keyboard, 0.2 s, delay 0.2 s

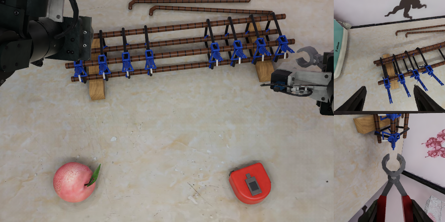R 296 544 373, 23 54 81, -6 -82 56, 49. L -176 508 424, 10 71 69, 99 0 -15, 74. Camera 710, -1 88 47, 100 1 0

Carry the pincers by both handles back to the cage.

R> a19 r30 w10 e4 j7 x5
